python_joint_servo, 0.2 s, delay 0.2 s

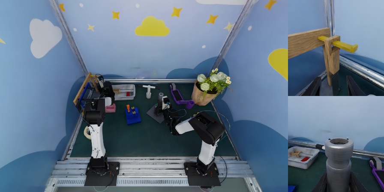R joints 37 107 37 75 20 -3, 410 -71 184, 95 28 9, 28 -96 2, 31. L joints 1 128 81 43 -41 -3, 591 425 176, 74 67 -5, 67 -74 0, 44. Camera -142 54 870, 65 0 -76, 0 -100 0
right.servo_j([0.641, 1.870, 0.648, 1.309, 0.345, -0.053])
right.gripper.move(0.031)
left.servo_j([0.013, 2.241, 1.416, 0.749, -0.724, -0.049])
left.gripper.move(0.044)

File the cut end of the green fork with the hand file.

right.servo_j([0.641, 1.873, 0.648, 1.314, 0.345, -0.054])
right.gripper.move(0.024)
left.servo_j([0.043, 2.301, 1.517, 0.708, -0.695, -0.046])
left.gripper.move(0.045)
